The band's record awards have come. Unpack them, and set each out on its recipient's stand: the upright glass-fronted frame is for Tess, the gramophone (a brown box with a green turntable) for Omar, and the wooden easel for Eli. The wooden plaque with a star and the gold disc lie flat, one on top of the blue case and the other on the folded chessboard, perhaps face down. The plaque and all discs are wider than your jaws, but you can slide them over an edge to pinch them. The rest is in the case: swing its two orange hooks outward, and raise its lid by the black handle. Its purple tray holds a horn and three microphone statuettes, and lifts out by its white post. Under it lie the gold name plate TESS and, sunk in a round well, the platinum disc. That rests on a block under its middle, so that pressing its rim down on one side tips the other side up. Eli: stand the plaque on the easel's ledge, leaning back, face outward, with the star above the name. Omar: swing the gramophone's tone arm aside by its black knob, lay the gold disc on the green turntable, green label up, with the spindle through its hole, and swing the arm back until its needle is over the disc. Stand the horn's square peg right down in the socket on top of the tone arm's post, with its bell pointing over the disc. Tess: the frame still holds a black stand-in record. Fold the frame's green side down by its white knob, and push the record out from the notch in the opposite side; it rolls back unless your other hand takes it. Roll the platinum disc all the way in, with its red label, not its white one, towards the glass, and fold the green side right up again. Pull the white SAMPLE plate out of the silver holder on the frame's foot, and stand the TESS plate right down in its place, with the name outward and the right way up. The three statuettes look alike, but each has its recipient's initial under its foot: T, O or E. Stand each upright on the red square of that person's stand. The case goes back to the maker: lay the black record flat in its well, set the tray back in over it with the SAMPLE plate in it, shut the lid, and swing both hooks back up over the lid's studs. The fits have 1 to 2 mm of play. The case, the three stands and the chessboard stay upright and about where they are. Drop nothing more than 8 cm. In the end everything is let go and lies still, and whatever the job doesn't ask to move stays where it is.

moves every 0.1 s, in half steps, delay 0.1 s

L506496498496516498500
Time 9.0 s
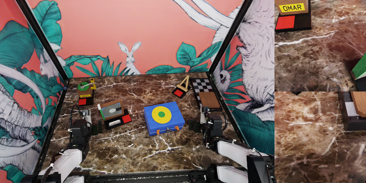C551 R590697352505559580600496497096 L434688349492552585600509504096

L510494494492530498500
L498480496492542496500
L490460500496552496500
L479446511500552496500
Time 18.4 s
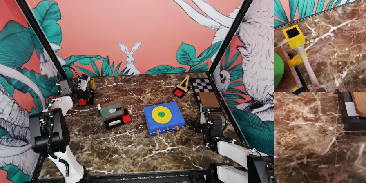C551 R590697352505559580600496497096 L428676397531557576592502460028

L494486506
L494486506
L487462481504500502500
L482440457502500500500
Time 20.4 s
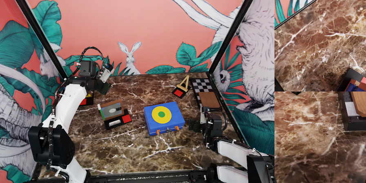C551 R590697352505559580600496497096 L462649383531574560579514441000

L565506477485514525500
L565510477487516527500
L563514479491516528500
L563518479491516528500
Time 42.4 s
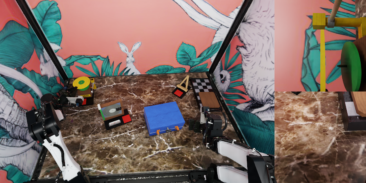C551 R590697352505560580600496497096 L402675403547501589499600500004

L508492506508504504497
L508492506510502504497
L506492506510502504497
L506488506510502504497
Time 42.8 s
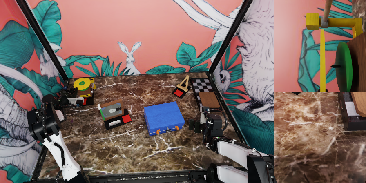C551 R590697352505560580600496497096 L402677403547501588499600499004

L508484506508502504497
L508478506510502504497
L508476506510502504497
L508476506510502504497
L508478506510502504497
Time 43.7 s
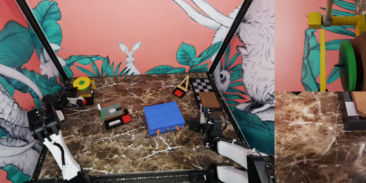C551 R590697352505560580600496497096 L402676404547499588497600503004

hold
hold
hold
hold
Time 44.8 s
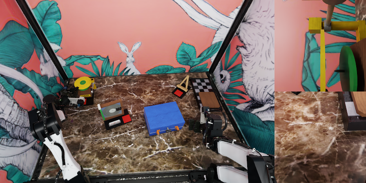C551 R590697352505560580600496497096 L404676404548499588497600503004

L484520495
L486518497502498500497
L486514499
L486508499
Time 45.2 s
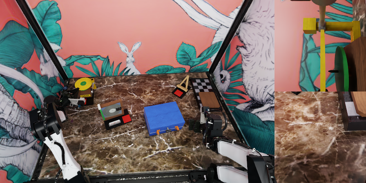C551 R590697352505560580600496497096 L404678404548499587498600503004

L488504499
L488504497
L488504497
L488506497
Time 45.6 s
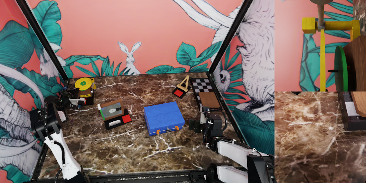C551 R590697352505560580600496497096 L403679404549498587497600504004

L488506497
L490506498
L492504500
L496500500
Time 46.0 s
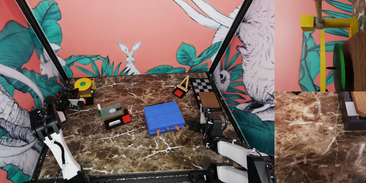C551 R590697352505560580600496497096 L402679404548498588497600504004

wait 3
L500504500
L500506500
L500510500
L500512500
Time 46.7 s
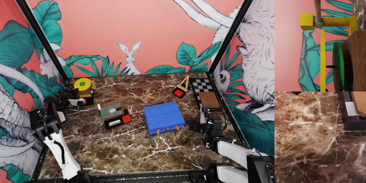C551 R590697352505560580600496497096 L402680404548498588497600504004

L500512500
L500512502
L500508502
hold
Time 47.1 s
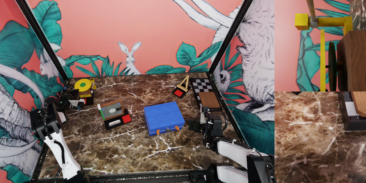C551 R590697352505560580600496497096 L402682404548498588497600504004

hold
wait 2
L504508502500502500497
L510516502
L506514502
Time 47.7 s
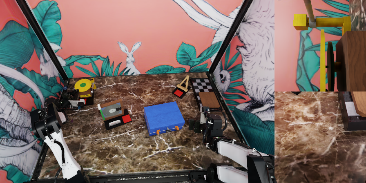C551 R590697352505560580600496497096 L402682404548497588497600505004

L504512500
L502504500498500500514
L504502502498500500511
L504502502498500500508
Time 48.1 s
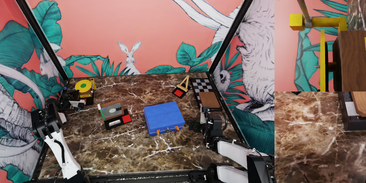C551 R590697352505560580600496497096 L402684404548498588497600504010

L504502500
L504504500
L506504500
L495494476500502500500
L486482451502502502500
L482484447500500500500
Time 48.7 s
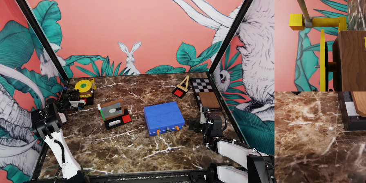C551 R590697352505560580600496497096 L402684403548498588498600504015

L476474453
L494474466495498488500
L517474471485496475500
L534470467478496463500
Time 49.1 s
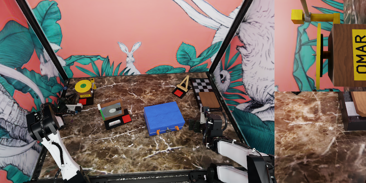C551 R590697352505560580600496497096 L399685397546499589501600500015

L532464467476492459500
L529466469474492455514
L528474467470490453514
L525480469470490453508
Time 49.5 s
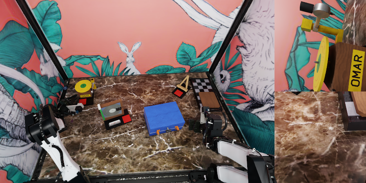C551 R590697352505560580600496497096 L404683391544502590520597488024

L526480467470488453500
L525480471470488453500
L525480473470488453500
L525480477470488453500
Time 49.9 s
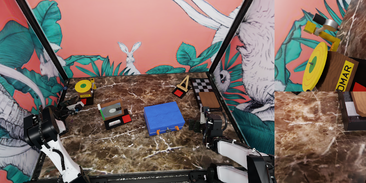C551 R590697352505560580600496497096 L407681386540507591542587475028

L525482479468488452500
L527486481468488452500
L527486483468488452500
L529488487468488452500
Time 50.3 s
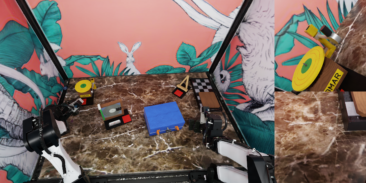C551 R590697352505560580600496497096 L411679384537512592561572466028

L527490489466488452500
L524482497468488452500
L522476505470488455500
L522476509470486455500
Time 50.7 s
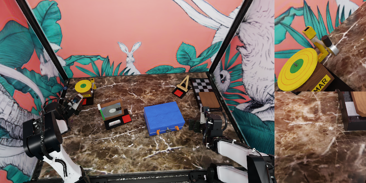C551 R590697352505560580600496497096 L416677383536518592576551460028

L523474513472486455500
L523468515472486455500
L523464515474486453500
L525456519474488453500
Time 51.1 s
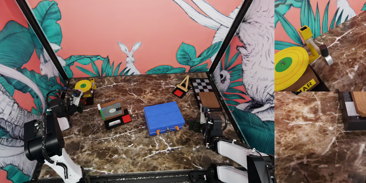C551 R590697352505560580600496497096 L420676385536524590587527458028

L529450521476488453500
L519458521485490467500
L509468518495494482500
L499480516502496492500
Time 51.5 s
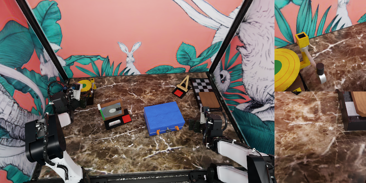C551 R590697352505560580600496497096 L425672388537528589592504460028

L497482518508498498500
L497486518508498502500
L495488516508498502500
L495484512508500502500
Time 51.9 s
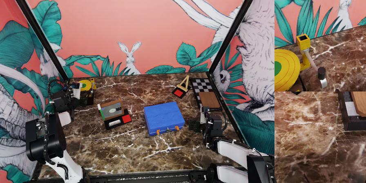C551 R590697352505560580600496497096 L424672390536528589592502462028

L498482510508500502500
L500482510508500502500
L500484508508500502500
L500484508508500502500
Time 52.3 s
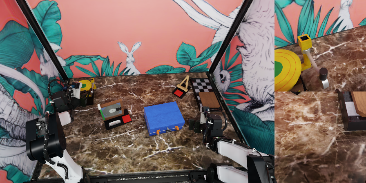C551 R590697352505560580600496497096 L424672390536527589592502462028

L500486506506500502500
L500490506
L500494502
hold
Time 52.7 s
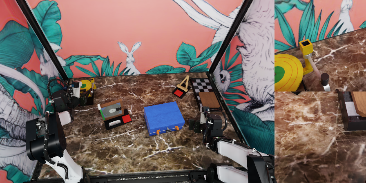C551 R590697352505560580600496497096 L424670391536525590592504462028

hold
hold
L506508510500498500500
L509512520
L509514524502496500500
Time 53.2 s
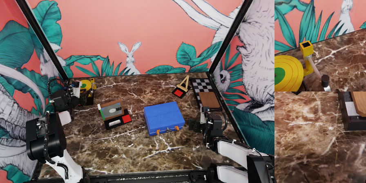C551 R590697352505560580600496497096 L424670392536525590593504462028

L507512522
L503506518
L503502516
L503502516
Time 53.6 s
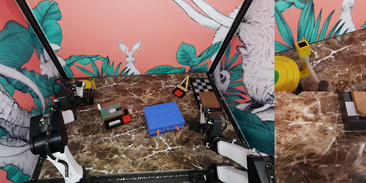C551 R590697352505560580600496497096 L426673395535525590593504463028

L505506516
L503504512
L504504508
L502504506
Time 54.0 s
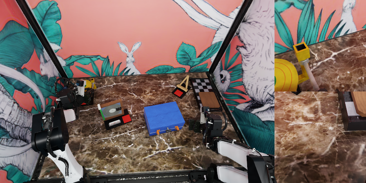C551 R590697352505560580600496497096 L427674397534524591593504463028

L502502504
L500502504
hold
hold
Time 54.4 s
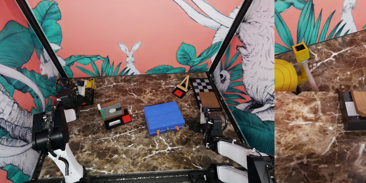C551 R590697352505560580600496497096 L428674398534524591593505464028

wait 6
L500500500498500500485
L500500500498500500485
L500502500498500500492
L500504498
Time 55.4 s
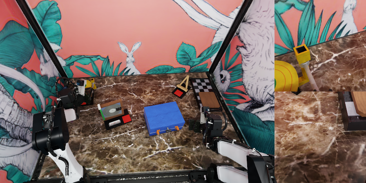C551 R590697352505560580600496497096 L427674398534524591593505464014

L500506496
L500504498
R508500506489508512500 L490512492494510498500
R513498513481518521500 L481518485490520498500
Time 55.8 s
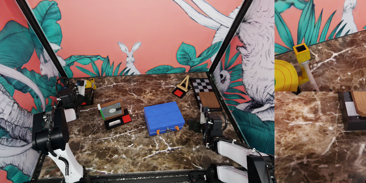C551 R590697352505560580600497497096 L428674398534525591593504464014

R525484533477528531500 L468516489492526496500
R528470547476534537500 L456516490494528498500
R530468549476538541460 L456514498496530498500
R530470545476540543460 L462514500496532496500
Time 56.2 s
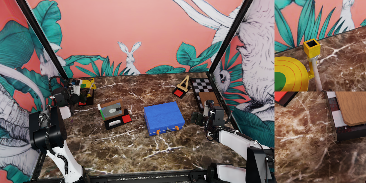C551 R595692359508566575598508483087 L421675399542526587590502456014

R528474541474542543460 L463508510498532498500
R528474541474542543460 L463504516500530498500
R528474543474544543460 L473502513502522500500
R530474543476546541472 L486500503504514500500
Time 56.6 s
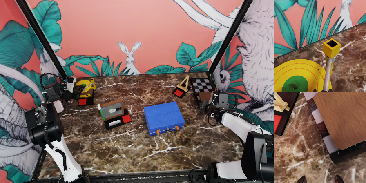C551 R600684370510573567590523462020 L412675404551526582585502447014

R528474543478544539488 L500502496502508500515
R528474545480542537500 L506500498504506500515
R517488523483530527500 L504500498504506500508
R519490525483532527500 L495484474502506500500
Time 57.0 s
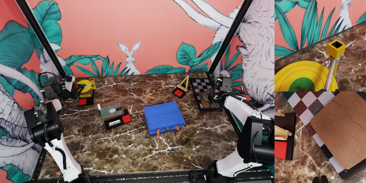C551 R605677381510578561575534444000 L411674405552526581583503445028

R521492527481536529500 L484470449502506498500
R521492527485530525500 L484468449502506498500
R521496525483534527500 L486466459504506500500
R519504515477538529500 L495468478506506502500
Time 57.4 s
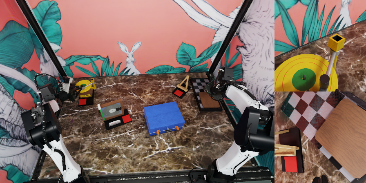C551 R608673388510582556562539432000 L408674401552527581584502446028

R523506531476544533500 L507478484506508502500
R527510533476548535500 L507478486506506500500
R528526535474550537500 L507476488506506500500
R530538537474552535500 L505476488506506500500
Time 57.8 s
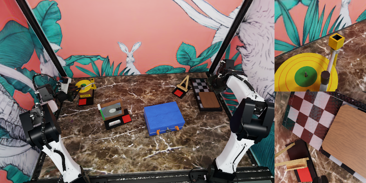C551 R612671397509587549541542419000 L407673400552527581584502445028

R528558537476550533500 L505476488506506500500
R525570531477544529500 L507476488506506500500
R517562515479534523500 L504478490506506500500
R515550515483528519500 L502480492506504502500
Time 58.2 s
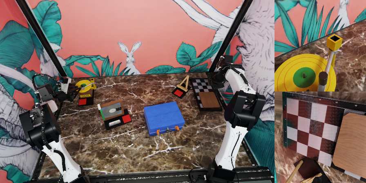C551 R617678407507591541516540410000 L408672400554526580583502444028

R515538513487524515500 L500490494
R514526511491518512500
R508534498490512508500 L500506498
R505540488488506505500 L500508498
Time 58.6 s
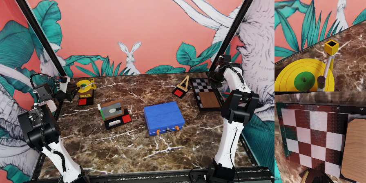C551 R619681411506592538505538408000 L408670399555524580582505443028

R502540490490504504500 L500506498
R502544490490502504500 L500506500
R502546490490502504500 L500506500
R502548490488502503500
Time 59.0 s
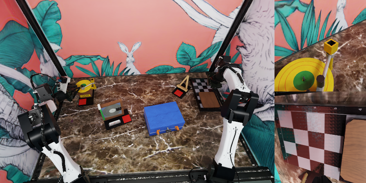C551 R619683411505592538504538407000 L408670399555524580582505443028

R500550490488500503500
R499548488488500503500
R501540488488500501500
R501534488490500502500
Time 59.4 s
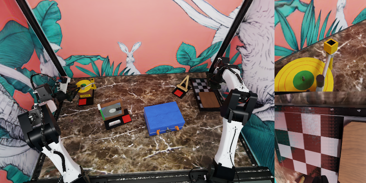C551 R619686411505593536503536407000 L408670399555524580582504443028

R500532490490500502500
R500530490490500502500
R500530490490500502500
R500528490492500502500
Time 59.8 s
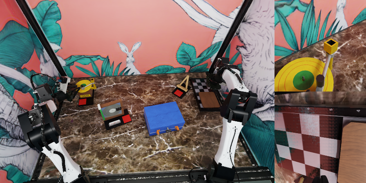C551 R619687411505593535503535406000 L408670399555524580582504443028

R500522490492500502500
R500512490
R500508492
R500504494
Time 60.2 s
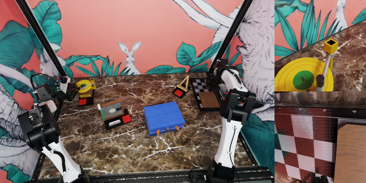C551 R619690410504594533503533406000 L408670399555524580582504443028

hold
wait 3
R502512506
R502522510
R499526512
